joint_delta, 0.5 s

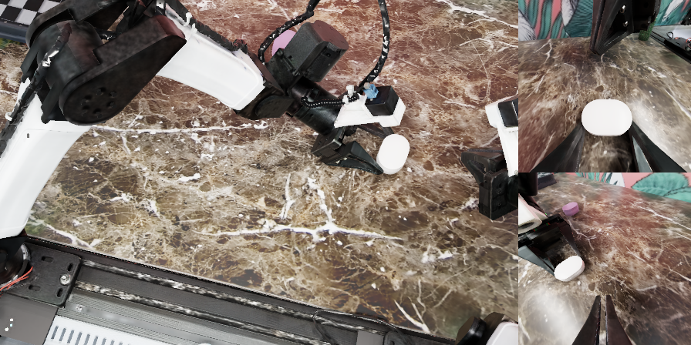R joints -22 73 24 -9 -47 -44, 278 -280 61, 59 55 -59, 63 -77 -8, 5. L joints -44 135 78 17 47 31, 288 -163 12, -16 -89 -43, -98 18 1, 57. Camera -94 -70 700, 40 10 -91, 23 -97 0

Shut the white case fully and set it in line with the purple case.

R490479528493506502501 L508482556435475473496
